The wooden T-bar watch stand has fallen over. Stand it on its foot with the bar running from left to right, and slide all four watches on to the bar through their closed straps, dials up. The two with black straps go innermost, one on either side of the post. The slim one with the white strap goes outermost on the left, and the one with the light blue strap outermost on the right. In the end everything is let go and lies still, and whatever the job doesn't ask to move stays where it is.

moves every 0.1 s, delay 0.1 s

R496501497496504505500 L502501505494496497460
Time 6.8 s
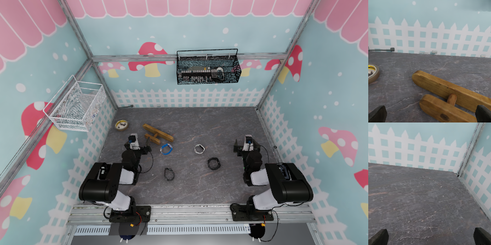C552 R592690369513515598598481489094 L437686369504510599600491497094

R491502494491507511500 L505502511488491494460
R488502491488511515500 L506498516484487491470
R491503492486514518500 L504497517482484490491
R494513490482517518500 L499505514477482489495
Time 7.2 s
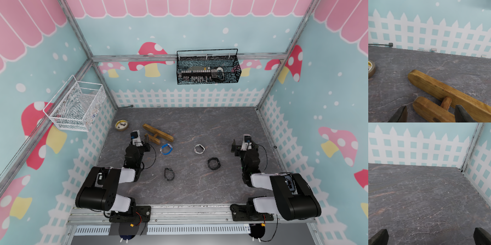C552 R587688367514521597599489488094 L441684373500517599599486502048

R496519487479518519500 L498513511474481490500
R495519485478518518500 L499512509473481490500
R496516484479518518500 L500509507474481490500
R495513483480518518500 L500510506474480490500
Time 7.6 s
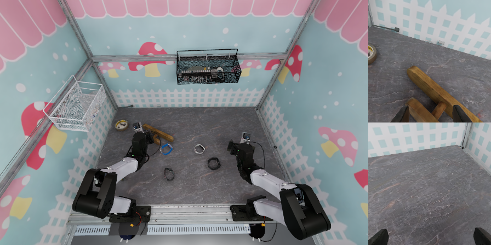C552 R583690365520540589597504476094 L443681379489535593595477520046

R495512482481518518500 L499514505473481490500
R494510481482518518500 L499517503472481491500
R493510481482518518500 L500515501472481491500
R492511481481518517500 L501513501473481491500
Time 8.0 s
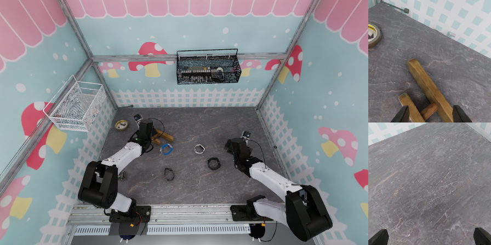C552 R579691362523558578591516462094 L445681385480556581587472540046

R491511481481517517500 L501513500473482491500
R490510481481516518500 L500517498473482491500
R488509480482515519500 L500519497473482492500
R486508480482515519500 L501522497473483491500
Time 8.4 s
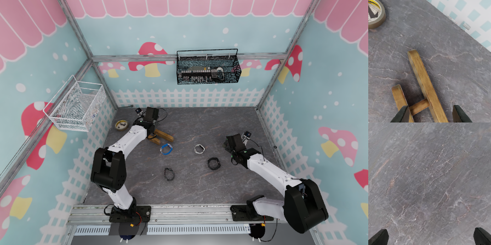C552 R576693359523574563581522445094 L448681391476573564576473559046

R485508480481515519500 L502523498473483490500
R484507481481515519500 L501526498472484490500
R484507480481514519500 L498529497472483490500
R484506480481514519500 L497533496472483490500
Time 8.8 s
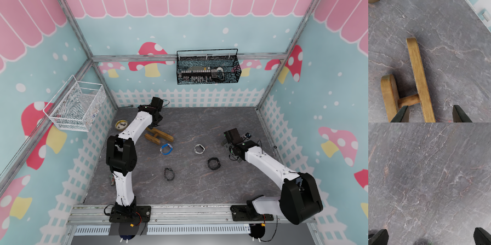C552 R571694355515586548568526432094 L451685398477586545564479574046

R484505480481514518500 L497537495472484490500
R485504481481515518500 L497529488477488494500
R485504481481515518500 L496519480482493497500
R485503480481515519500 L496509475487496499500
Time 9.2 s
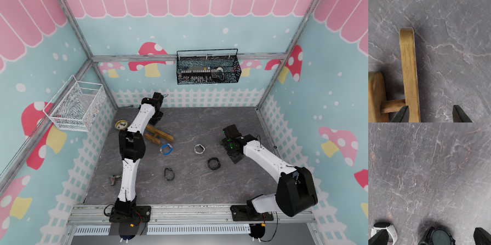C552 R566696351504595532554525420094 L451694403481595526552487585046

R484502481481515519500 L497500481492498500500
R482502481481514519500 L497498488495498500500
R482501482481514519500 L496498489495498501500
R482501482481514519500 L497497491496499501500
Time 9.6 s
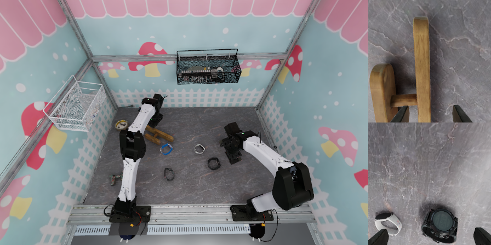C552 R562697348490598517538520410094 L451696399482596519550492586046

R482500482481514519500 L497498495
R482499483482513518500 L498502497
R483498484483512516500 L498503499
R485497486485510514500 L499502501
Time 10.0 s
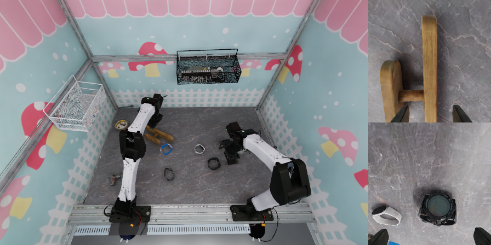C552 R557698344475597505524511403094 L450695397481597517549495587046

R490496490489507510500 L499502502
R491496491490507509500 L499502502
R491497491489507509500 L500503501
R491498490488507509500 L500504501
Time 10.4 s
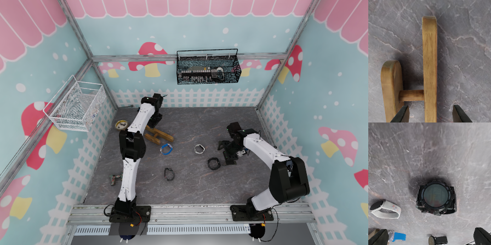C552 R554698343465594500516506401094 L450694397481597517549494587046

R491499489488507509500 L500503501
R494498490490505507500 L500502501
R496498491492504504500
R498500491493503502500
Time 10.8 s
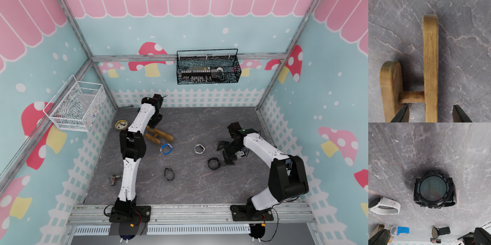C552 R552698342458591496511501401094 L450696397481597516549495587046

R499500491494502501500
R500501492494501501500
R500501492494501501500
R500501492495501500500
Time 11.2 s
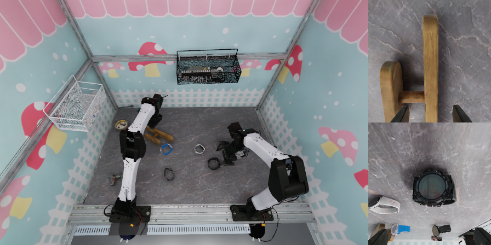C552 R551697341457590495510499400094 L450696397481597516549495587046

R501500495496501500500
R501499497
hold
hold
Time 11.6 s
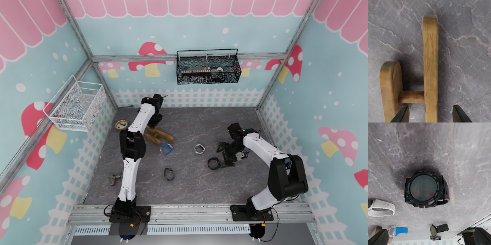C552 R551698339457590492509495401094 L450696397481597516549495587046

R500499502
R500499502
R500499502
R499499502
R499499502
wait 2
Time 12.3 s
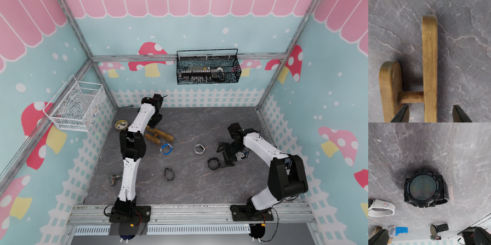C552 R552698339457590492509495401094 L450696398481597516549495587046

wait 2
R498511503500500503500 L497512501
R497521504499500505500 L494524503501499500500
R492531502499500505500 L492534504
R488537498499500504500 L490531507
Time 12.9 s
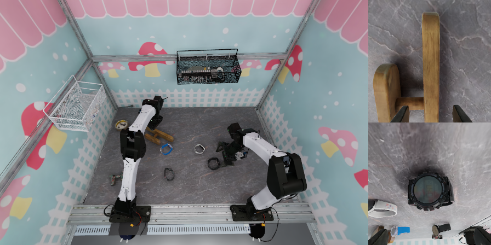C552 R551700341454589492508494400094 L449702397480597514549497587046

R485533497 L492523511505499499500
R484529499 L493522511504500499500
R485523500 L495518509503501499500
R488521499 L497516507
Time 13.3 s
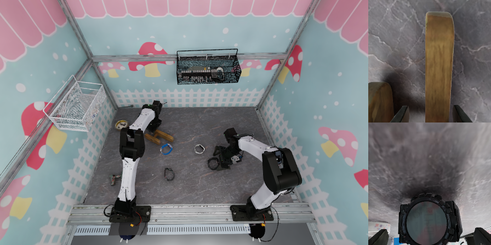C552 R547710340453588490508493401094 L447710399480597516547495588046

R492514499 L498514502
R496509498 L498512499
R498506497 L499510497
R499505495 L499509496
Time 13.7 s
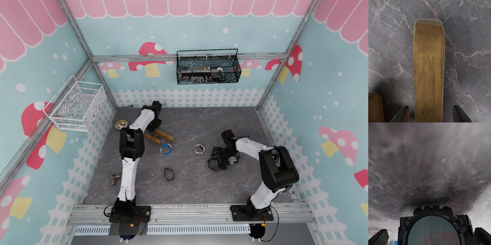C552 R545713341452587492508495400094 L446712401481596519547492588046

R499505494499500500487 L498509496497501500487
R500505493498499500487 L498509495497501500487
R500504493498499500493 L498508495497501500492
R500502496 L499508496
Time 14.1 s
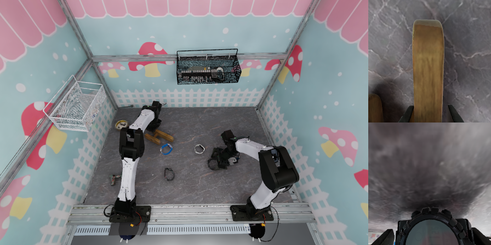C552 R545714341452587492507495400081 L446712401481596519548493588034

R500502497 L501504498
L501503499
R500501499500500500481 L502502499499500499476
R500500500500500500481 L501502499500500499476
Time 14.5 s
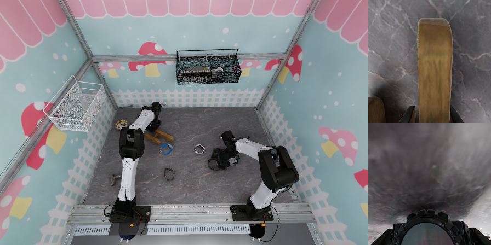C552 R545714340452587491508494400077 L445713400480596517548494587027

R500500500500500500490 L501501499500500499487
R500500500500500499492 L501501499500500499489
R500500500500500499492 L501501499500500499489
R500500500500500500492 L501501499500500499489
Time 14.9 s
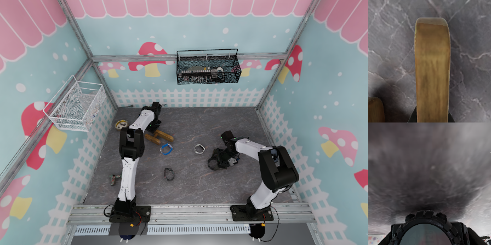C552 R545715340452587491508494400071 L446714400480597517548494587020

L501501499
L501501499
L501488496
L501474494
L502462492
L503450490502499499490
L508441492508498498490
L513435492512497497490
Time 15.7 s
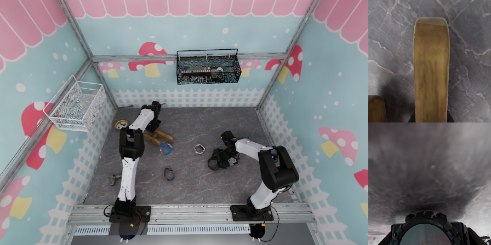C552 R545715340452587491508494400071 L445711398480597514549498587020

L518431493518495495490
L525431493522494494490
L527439495524493494490
L527445500526493493490
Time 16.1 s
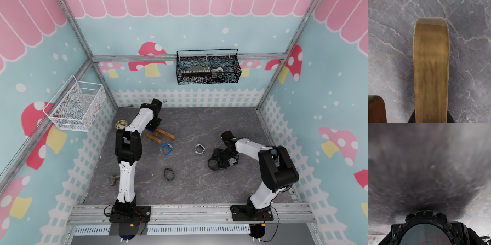C552 R545715340452587491508494400071 L450700394482596521546489588020

L525451503527492494490
L523453506529491493490
L523453508530490493490
L523452509531490492490
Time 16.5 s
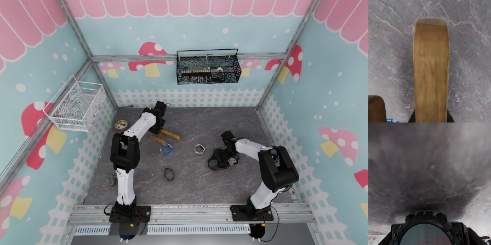C552 R545715340452587491508494400071 L457695390484593534542475587020

L523453511532490492490
L522454512532490492490
L522456512533490491490
L522456513533490490490
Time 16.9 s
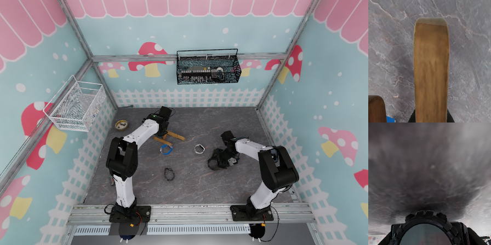C552 R545715340452587491508494400071 L464694388484586548537460584020

L522457512534490490490
L523455514534490489490
L523456514535490489490
L523457514535490488490
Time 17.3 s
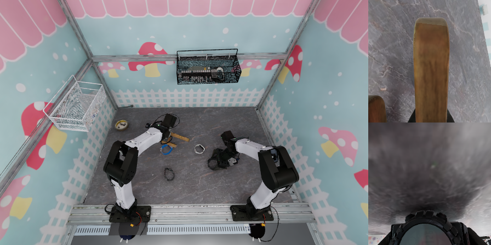C552 R545715340452587491508494400071 L470694386484576563533444576020

L523462512534490488490
L523461511533490487490
L523458512534489486490
L523458513535489486490
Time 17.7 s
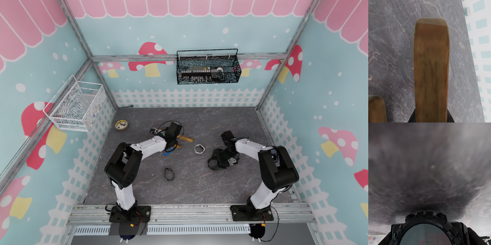C552 R545715340452587491508494400071 L476696385483564575528430566020

L522460512535489486490
L522465511534489486490
L521468509532489486490
L521468507532489485490
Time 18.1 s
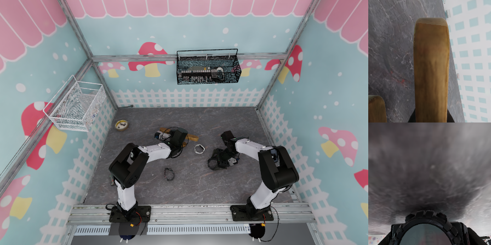C552 R545715340452587491508494400071 L483696385482547586523417551020

L521464506533489484490
L521463504533490484490
L520464502532490484490
L519464500531490485490
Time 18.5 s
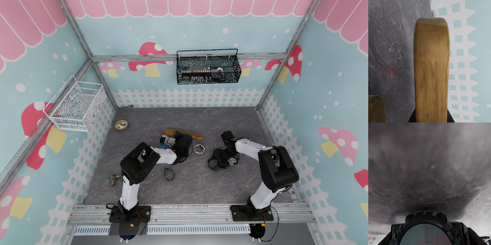C552 R545715340452587491508494400071 L490697386479530593516407533020

L516466499529491486490
L515468498526492486490
L511476499522494487490
L508482501517495488490
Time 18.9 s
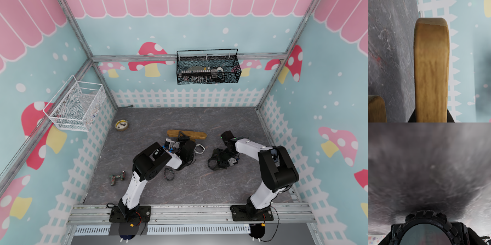C552 R545715340452587491508494400071 L495697385475512596511402515020

L506483501514497490490
L505486501510498492490
L505489501508499493490
L505491501506499494490
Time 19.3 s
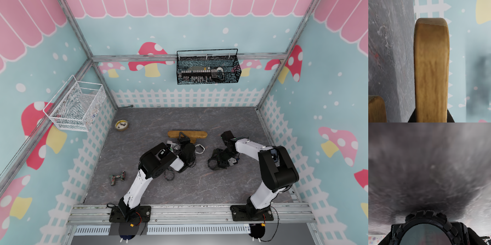C552 R545715340452587491508494400071 L495698385472505596506400507020

L506493501505500495490
L506494500504500496490
L506497500504500496490
L506499500503501497490
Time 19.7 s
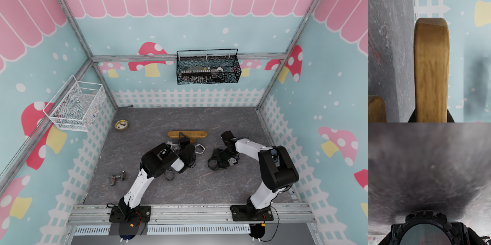C552 R545715340452587491508494400071 L495699385471503596503400504020

L506500500503501498490
L506499500
L506498500
L506498500
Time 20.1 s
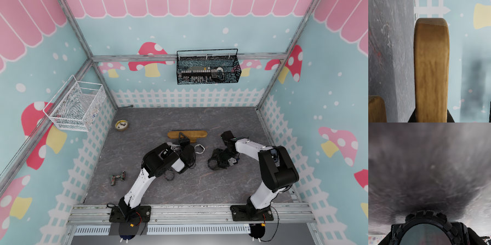C552 R545715340452587491508494400071 L495700385471502596501400502020

L506497500
L506497500500501500540
L505498500500501500540
L504498500501501499529
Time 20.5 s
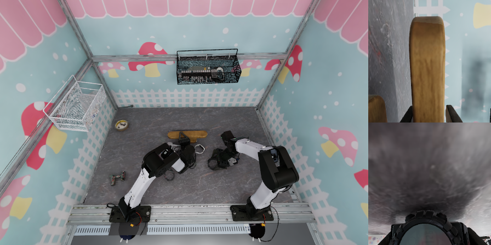C552 R545715340452587491508494400071 L496700385471501596502400502045

L501498501
L500498501
L500496501
L500496501
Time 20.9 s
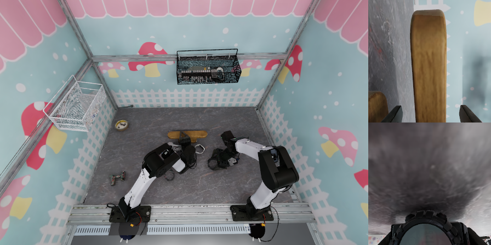C552 R545715340452587491508494400071 L496700385471502596503400503060

L500496501
L500497501
L500498501
hold
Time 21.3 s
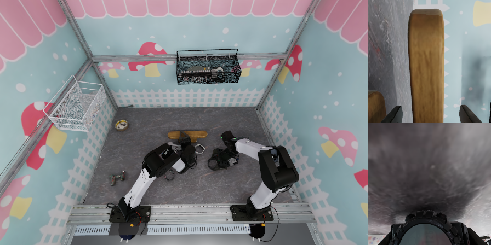C552 R545715340452587491508494400071 L497699385471501596502400502060

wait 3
R502488498 L504499485
R503476496501499500490 L508498471
R503474496 L506498470
R502470502506495500490 L504492465500500502532
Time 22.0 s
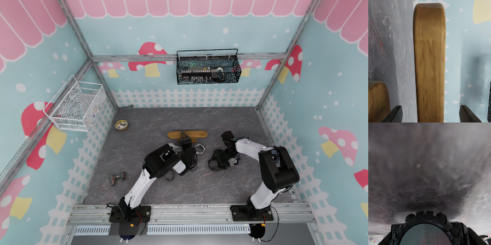C552 R545713338452587489508492401071 L499700381474501597502400502060

R502471508511491501490 L499483466500500503532
R502475512515485501490 L493473467500504508517
R502478515518481501490 L491471469499508514500
R502480518520479501490 L490467474500511517500
